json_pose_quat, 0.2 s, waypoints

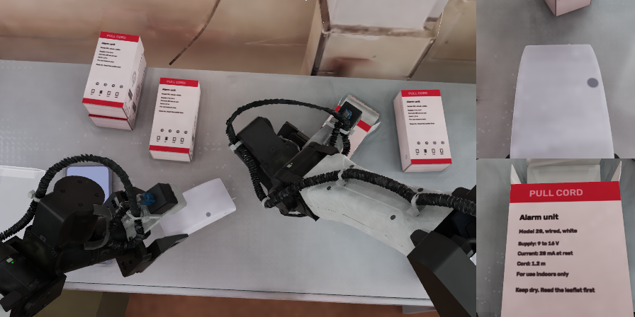R 329 -131 32, 53 -35 -77, -58 -81 -4, 93. L 203 96 83, 37 -69 -62, -88 -48 2, 54. Camera 57 -6 801, 32 1 -95, 3 -100 0
{"right": {"position": [0.329, -0.131, 0.032], "rotation": [0.086, 0.894, -0.293, 0.327], "gripper": 0.093}, "left": {"position": [0.203, 0.096, 0.083], "rotation": [0.230, 0.778, -0.454, 0.369], "gripper": 0.054}}

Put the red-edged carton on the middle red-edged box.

{"right": {"position": [0.329, -0.136, 0.028], "rotation": [0.100, 0.897, -0.288, 0.321], "gripper": 0.089}, "left": {"rotation": [0.229, 0.777, -0.453, 0.372], "gripper": 0.051}}
